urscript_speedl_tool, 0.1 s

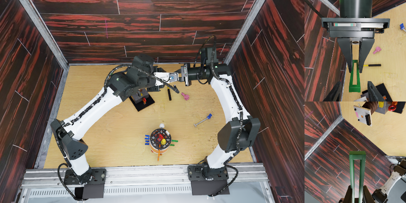R 95 619 497, -89 40 20, 12 63 -77, 15. L 62 585 463, 65 52 55, 13 64 -76, 41. Camera 936, 1 86 50, 100 -1 0

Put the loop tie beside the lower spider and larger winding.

speedl(in_tool([0.000, 0.000, 0.000, 0.00, 0.00, 0.00]), a=5) # right
rq_move(255) # right
speedl(in_tool([0.006, 0.005, 0.001, -0.03, 0.04, 0.01]), a=5) # left
rq_move(255) # left
